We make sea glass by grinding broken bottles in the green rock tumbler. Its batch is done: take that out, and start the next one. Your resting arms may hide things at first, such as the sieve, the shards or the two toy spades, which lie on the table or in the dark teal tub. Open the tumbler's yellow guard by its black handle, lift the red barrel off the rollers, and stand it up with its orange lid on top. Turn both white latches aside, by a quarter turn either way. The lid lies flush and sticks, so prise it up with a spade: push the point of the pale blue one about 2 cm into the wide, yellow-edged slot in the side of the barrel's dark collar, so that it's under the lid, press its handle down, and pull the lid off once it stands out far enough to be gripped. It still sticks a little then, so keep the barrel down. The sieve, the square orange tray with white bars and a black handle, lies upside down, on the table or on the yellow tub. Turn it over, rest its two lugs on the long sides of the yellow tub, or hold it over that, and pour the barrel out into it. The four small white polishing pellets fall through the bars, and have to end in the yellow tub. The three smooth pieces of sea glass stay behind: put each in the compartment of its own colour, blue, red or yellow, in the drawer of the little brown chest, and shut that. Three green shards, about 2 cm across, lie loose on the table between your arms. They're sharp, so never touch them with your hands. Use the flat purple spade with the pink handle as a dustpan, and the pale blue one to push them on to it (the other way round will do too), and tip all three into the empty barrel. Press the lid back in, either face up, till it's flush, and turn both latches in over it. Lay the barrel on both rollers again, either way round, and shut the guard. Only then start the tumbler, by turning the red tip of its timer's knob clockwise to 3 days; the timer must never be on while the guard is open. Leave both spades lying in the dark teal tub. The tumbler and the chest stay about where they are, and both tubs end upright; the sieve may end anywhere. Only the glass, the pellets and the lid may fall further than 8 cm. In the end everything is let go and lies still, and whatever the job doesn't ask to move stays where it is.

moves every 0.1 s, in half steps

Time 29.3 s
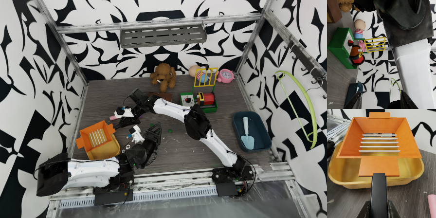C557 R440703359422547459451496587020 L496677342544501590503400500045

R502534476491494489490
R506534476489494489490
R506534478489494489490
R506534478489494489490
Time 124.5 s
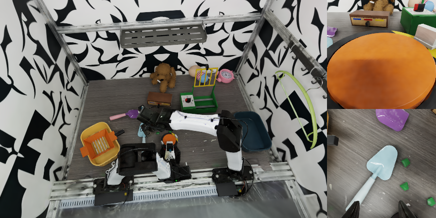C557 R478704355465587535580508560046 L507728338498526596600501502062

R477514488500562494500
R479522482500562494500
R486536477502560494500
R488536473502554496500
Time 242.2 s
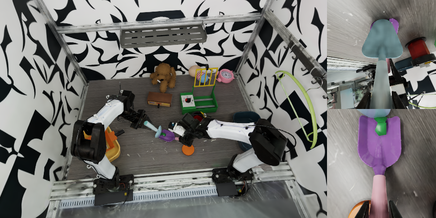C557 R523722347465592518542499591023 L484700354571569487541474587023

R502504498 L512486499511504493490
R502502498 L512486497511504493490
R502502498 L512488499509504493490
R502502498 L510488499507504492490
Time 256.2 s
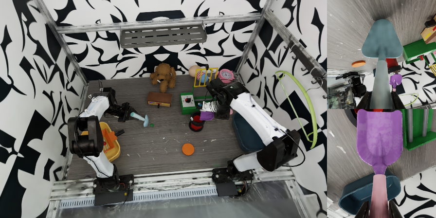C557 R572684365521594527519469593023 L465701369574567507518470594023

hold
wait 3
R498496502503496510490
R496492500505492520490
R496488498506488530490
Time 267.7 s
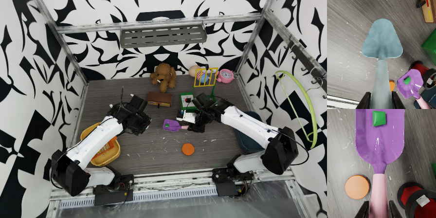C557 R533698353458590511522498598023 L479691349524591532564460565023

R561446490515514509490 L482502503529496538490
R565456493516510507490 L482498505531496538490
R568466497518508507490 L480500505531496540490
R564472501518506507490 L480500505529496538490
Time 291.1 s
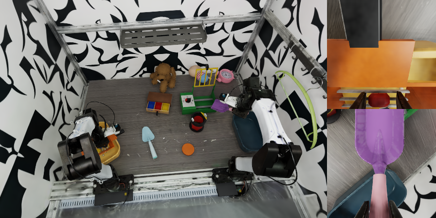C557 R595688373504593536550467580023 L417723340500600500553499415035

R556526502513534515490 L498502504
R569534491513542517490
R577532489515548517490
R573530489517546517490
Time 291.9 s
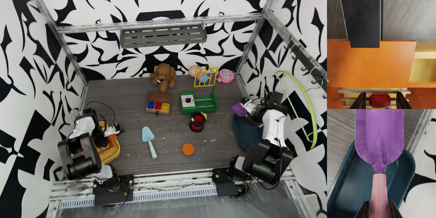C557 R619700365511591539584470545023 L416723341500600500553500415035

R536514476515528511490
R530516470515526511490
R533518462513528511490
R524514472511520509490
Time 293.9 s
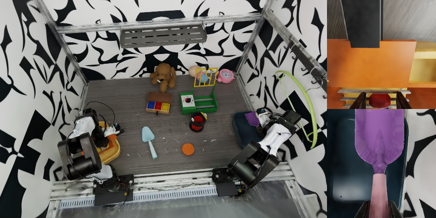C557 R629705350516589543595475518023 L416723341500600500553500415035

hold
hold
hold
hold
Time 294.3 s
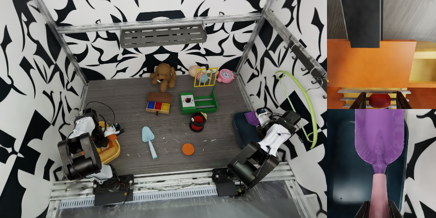C557 R629705351515588545595475518023 L416723341500600500553500415035

hold
hold
R500524500 L500502498498500500495
R500548502 L500502498498500500495
R500568504 L500502498498500500494
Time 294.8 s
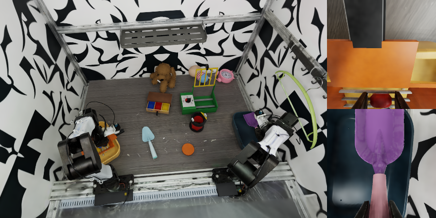C557 R628710350515589544595475518023 L416723341500600501553501415030

R505570510 L500502496498500500494
R511560513 L500502496498500500494
R513552515 L500502496498500500494
R513538515502502496490 L500502496498500500494
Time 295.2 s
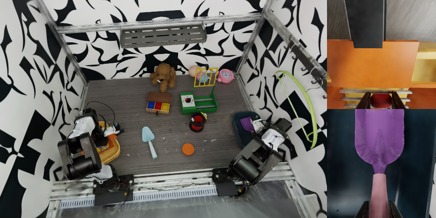C557 R628721350514589544595476518023 L416723341500600501553501415023

R511532513 L500502494498500500494
R509526511 L500502494498500500495
R507524509 L500502494498500500495
R506516506 L500502496498500500507
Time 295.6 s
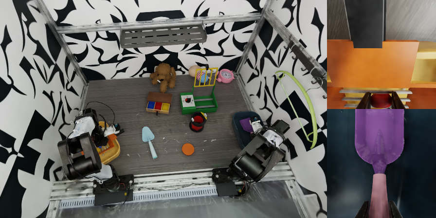C557 R629725351515588544595475518023 L416723341500600501553501415023

R504510506 L500502494
R502506504 L500502494
R500506502 L500502496
R498508502498504502519 L502502494
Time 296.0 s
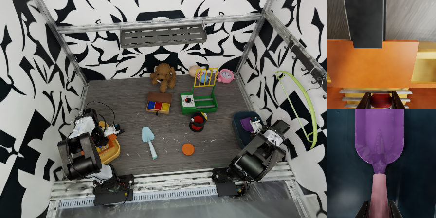C557 R630725351516588545595474518023 L416723341500600501553501415023

R496508500498504502519 L500502494
R496508500498504502516 L500502494
R498508496 L500502496
R498506496 L500502494
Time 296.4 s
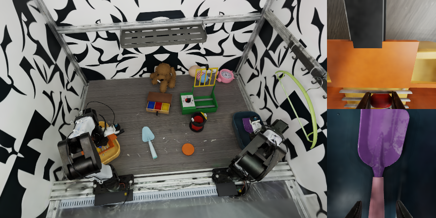C557 R630725352516588545595474516040 L416723341500600501553501415023

R500504496 L500502494
R495478484 L500502494
R490452473 L500502496
R488424469 L500502496
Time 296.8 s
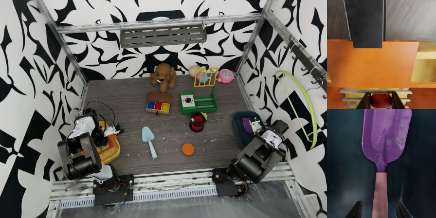C557 R628723350516588544596475515040 L416723341500600501553501415023

R490404475 L500502496
R489420481 L500502496
R457444481496492506500 L500502494
R427462479491492509500 L500502496
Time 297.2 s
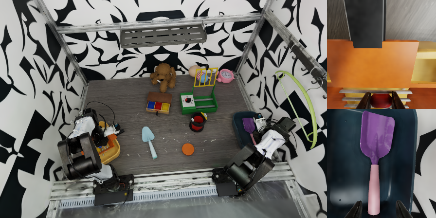C557 R627712347518588544595473515040 L416723341500600501553501415023

R423466483491494507500 L500502494
R419474484492496505500 L500502494
R419486482492502505500 L500502496
R413496480492504505500 L500502494
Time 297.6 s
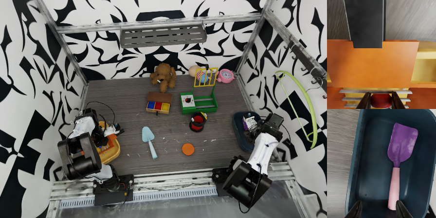C557 R613708347513589544594475524040 L416723341500600501553501415023

R439502480492510505500 L500502494
R442510474489514507500 L500502494
R440510476487514507500 L500502494
R421512476487510507500 L500502496
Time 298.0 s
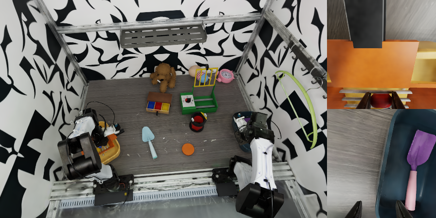C557 R600708346510590541594477527040 L416723341500600501553501415023

R447508478492512503500 L500502494
R460506477492518503500 L500502494
R465506480494520502500 L500502494
R449504482494514502500 L500502494
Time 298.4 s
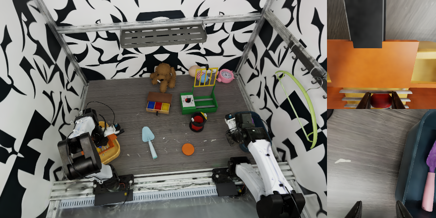C557 R590709344507592538594481529040 L416723341500600501553501415023

R445504484494514502500 L500502494
R443504486492518501500 L500502494
R437500489494518502500 L500502494
R430492495496518502500 L500502494
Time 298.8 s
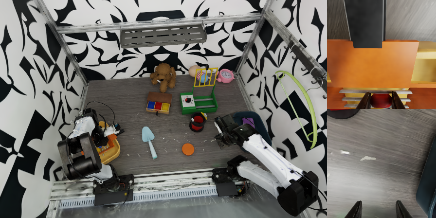C557 R577713341506595531593484533040 L416723341500600501553501415023

R454484505502520502500 L500502494
R451482507504520504505 L500502494
R441486506504516504505 L500502494
R419484504502510506500 L500502494
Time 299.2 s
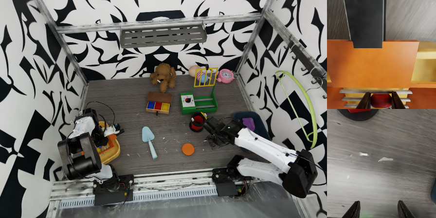C557 R567713339507596527594485531045 L416723341500600501553501415023

R439484508504510506500 L500502494
R439486510504512506500 L502502494
R431486507503510508500 L500502494
R414484504501506508500 L500502494
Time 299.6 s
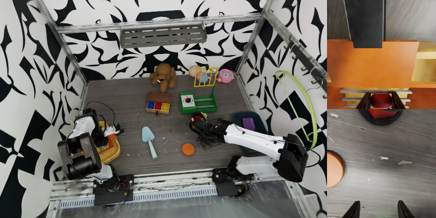C557 R556714339506597525594486530045 L416723341500600501553501415023

R435486507502506506500 L500502494
R433488505500506506500 L500502494
R428490501498504506500 L500502494
R410492498495502508500 L500502494
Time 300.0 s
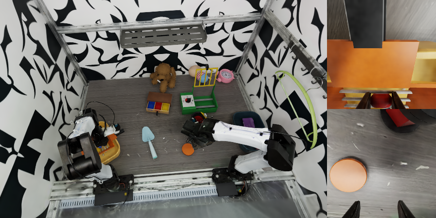C557 R545715339506597523595487530045 L416723341500600501553501415023

R432490499497502508500 L500502494
R432490499497502508500 L500502494
R426490499496502506500 L500502494
R408492495494500506500 L500502494
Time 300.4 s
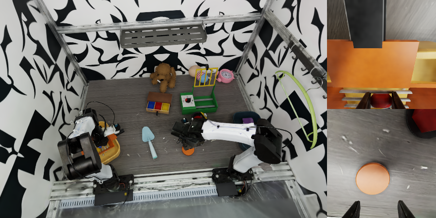C557 R534715338503598521595490530045 L416723341500600501553501415023

R432492497496500506500 L500502494
R434492495496500506500 L500502494
R430492495494500504500 L500502494
R410494494494500504500 L500502494
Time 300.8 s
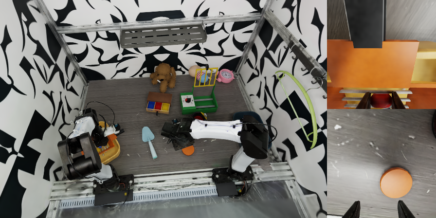C557 R521716337501598518595494531045 L416723341500600501553501415023

R436494493494500502500 L502502494
R442494492494500502500 L500502494
R438494494492500501500 L500502494
R418496492492498501500 L500502494
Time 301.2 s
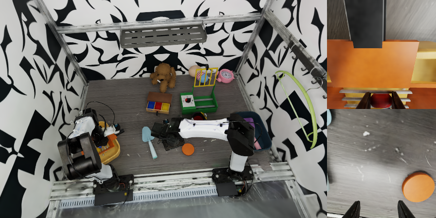C557 R509716337498599516595497531045 L416723341500600501553501415023

R440496492494498500500 L500502494
R445496490492498499505 L500502494
R445496490492498497505 L500502494
R434496491492498499500 L500502494
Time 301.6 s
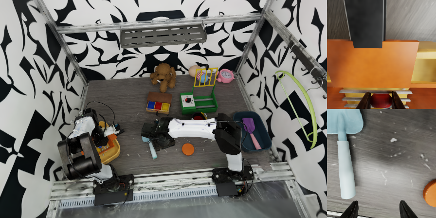C557 R498717336496599513595500532049 L416723341500600501553501415023

R445500490492498497500 L502502494
R461498489492498495500 L500502494
R469496492494498496500 L500502494
R474496492494498496500 L500502494
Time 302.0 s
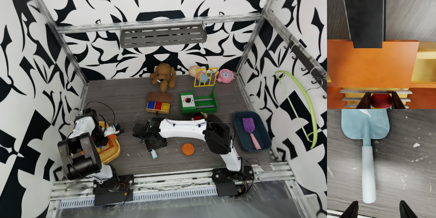C557 R489718335494599510594502533049 L416723341500600501553501415023

R480498493496498496500 L500502494
R486498493496498496500 L500502494
R488498495496498496500 L500502494
R488496495496498496500 L500502494
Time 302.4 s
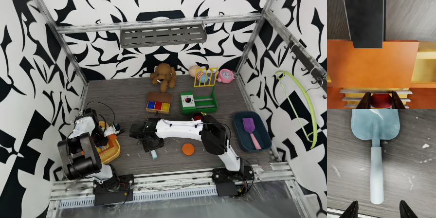C557 R485718334494599509594503533049 L416723341500600501553501415023

R486496497 L500502494
R486498495 L500502494
R492498495 L500502494
R500498496 L500502494
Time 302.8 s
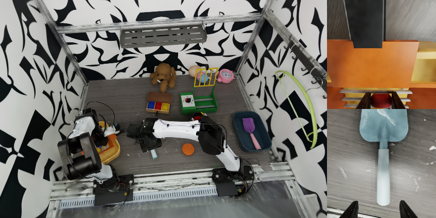C557 R483718334494599508594503533049 L416723341500600501553501415023

R504496498 L500502494
R504496498 L500502494
R504496498 L502502494
R504496500 L500502494
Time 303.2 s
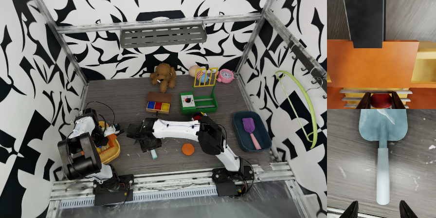C557 R483718334495600508594502533049 L416723341500600501553501415023

R502498500 L500502494
L500502494
L500502496
L500502494
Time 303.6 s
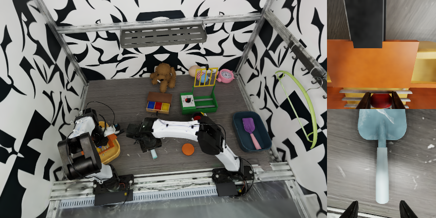C557 R483718334496600508594501533049 L416723341500600501553501415023

L500502494
L500502494
L500502494
L500502494
R502524502504498502500 L500484494
R506550504510498505500 L502466494
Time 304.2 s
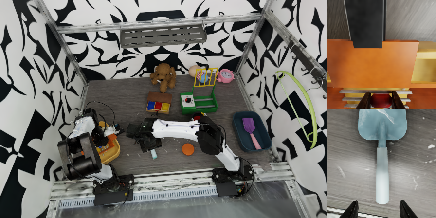C557 R484719334496600508594501533049 L416723341500600501553501415023

R508562505510498505500 L512440505
R501552508512498507500 L523414516500496500500
R485518513511498511500 L521424514
R483510513509498511500 L541450517500492496500
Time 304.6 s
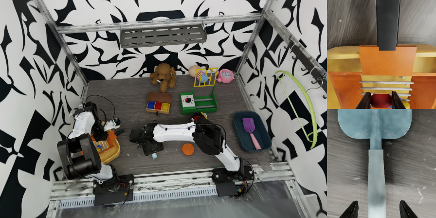C557 R485728334496599509594500534049 L418715346499600503553503415023

R489512511508498507500 L557472520498488494500
R497522510508498505500 L571478539501486492500
R503522508506498500500 L556478536502486494500
R505526508 L555478540505484492500
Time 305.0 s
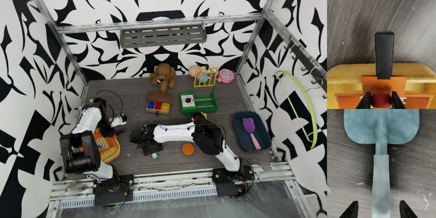C557 R484730334494599510594502534049 L427715351501600502554501416023

R503526508 L559478546507482492500
R503534508 L570478561507482492500
R507532509 L555478550507486492500
R507524509 L555478550509484493500
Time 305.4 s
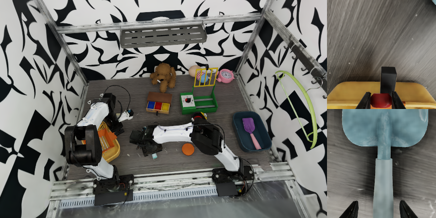C557 R483733334493599511594503534049 L435715358503600503557500418023

R507514509 L556476552509482493500
R507510509 L570476563509484493500
R509510509 L557478550509486493500
R509510509 L557478550509484493500
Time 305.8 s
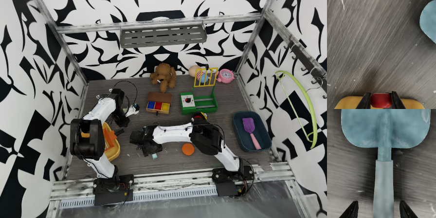C557 R483733335493599511594502535049 L444715366505600505561501421023

R510508507 L561476550507484492500
R506504506 L570476563509484493500
R502500504 L557476548507488492500
L555476546507486492500
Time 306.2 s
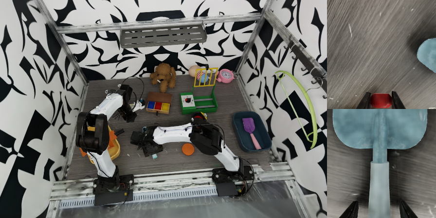C557 R484734335494599512594501535049 L453715374507599508564501423023

L561476550507486492500
L572476561507484492500
L559478542504488494500
R500498500500500502460 L557478542505486492500
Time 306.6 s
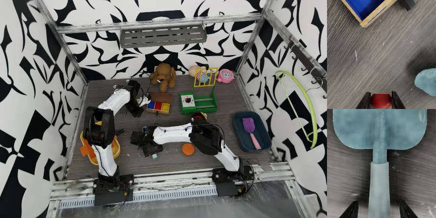C557 R484734335494599513594501535039 L462715382508599510567502426023

R500498500500500502460 L559476544505486492500
R500498500500500502471 L568476557507486492500
R500498498500500500478 L557478540504488494500
R500498498500500500478 L558478536502488494500
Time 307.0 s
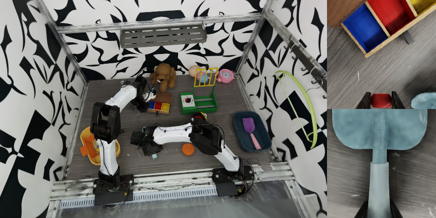C557 R484734335494599513594501535023 L470715390510599513571502429023

R502498498500500500478 L557478542502486494500
L568478555505486492500
L553480538502488494500
L556482532500490494500
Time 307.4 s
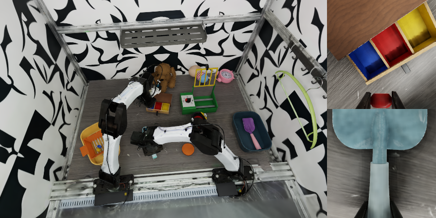C557 R484734335494599513594501535023 L479716399512598516574502433023

L558482536500488494500
L565482547502488494500
L554502532502490494500
L539518515500490496500
